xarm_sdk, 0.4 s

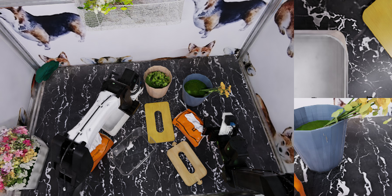R 344 -306 94, 97 -3 -25, -4 -100 -4, 93. L 432 72 89, 18 -7 -98, -63 -78 -6, 51. Camera 79 5 843, 47 -2 -88, -8 -100 -2
right.set_servo_cartesian([344.1, -305.7, 93.5, -171.4, -75.5, -10.4])
right.set_gripper_position(850)
left.set_servo_cartesian([432.3, 71.6, 88.7, -176.5, -10.2, -39.5])
left.set_gripper_position(464)

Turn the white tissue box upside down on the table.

left.set_servo_cartesian([429.6, 73.4, 71.7, -176.8, -9.1, -39.5])
left.set_gripper_position(347)
